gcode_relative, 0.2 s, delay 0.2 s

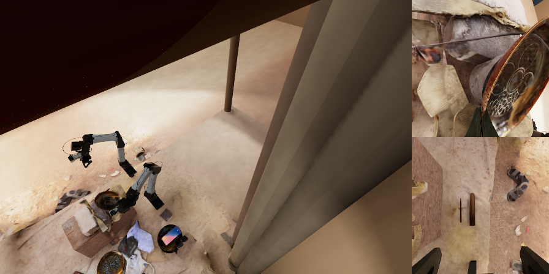R 277 -277 466, 49 -2 -87, -2 -100 1, 92. L 265 182 323, 56 -57 -59, -12 -77 63, 3. Camera 201 1102 1818, -47 -48 -74, -72 70 0

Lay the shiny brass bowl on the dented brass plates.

T2 G91 G1 X0.2 Y0.3 Z-0.3 A0.0 B0.0 C0.0 S0.0
